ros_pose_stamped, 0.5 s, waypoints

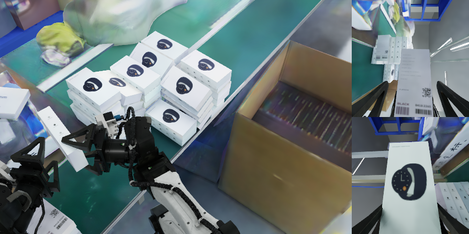R 262 -173 261, 80 60 -1, -2 1 -100, 79. L 302 -129 256, 53 -85 -4, 4 -2 100, 94. Camera -203 -6 912, 40 -48 -78, -77 -63 -1
right_pose: {position: {x: 0.2616, y: -0.1730, z: 0.2608}, orientation: {x: -0.633, y: 0.321, z: -0.309, w: 0.633}}
right_gripper: {position: 0.0792}
left_pose: {position: {x: 0.3021, y: -0.1287, z: 0.2563}, orientation: {x: 0.691, y: 0.207, z: 0.183, w: 0.668}}
left_gripper: {position: 0.0937}

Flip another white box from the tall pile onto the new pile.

right_pose: {position: {x: 0.2616, y: -0.1728, z: 0.2634}, orientation: {x: -0.632, y: 0.316, z: -0.313, w: 0.634}}
right_gripper: {position: 0.0689}
left_pose: {position: {x: 0.3031, y: -0.1277, z: 0.2615}, orientation: {x: 0.686, y: 0.204, z: 0.191, w: 0.672}}
left_gripper: {position: 0.0939}
